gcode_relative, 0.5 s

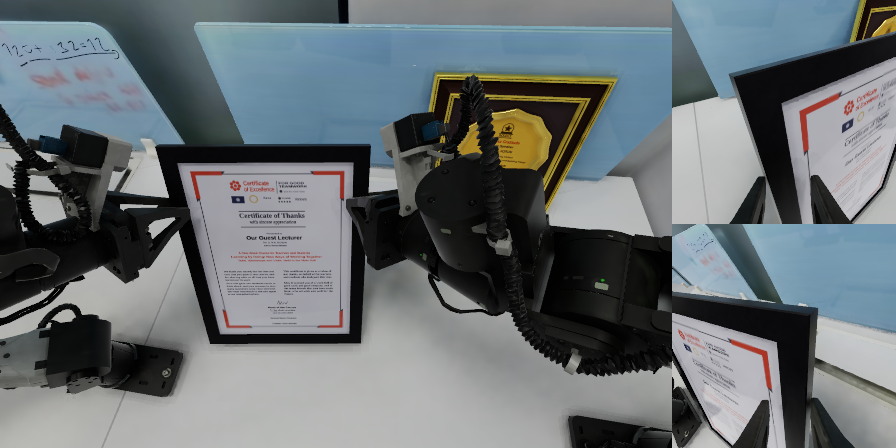R 219 14 237, 61 66 -43, 56 -75 -35, 30. L 176 250 249, 77 -38 -51, -39 -92 8, 32. Camera 1 -9 568, 48 14 -87, 15 -99 -7

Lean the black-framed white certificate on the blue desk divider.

T1 G91 G1 X37.4 Y-5.4 Z27.2 A-7.8 B-20.4 C3.7 S27.6
T2 G91 G1 X45.6 Y-4.1 Z34.4 A2.6 B-18.1 C-3.1 S29.3
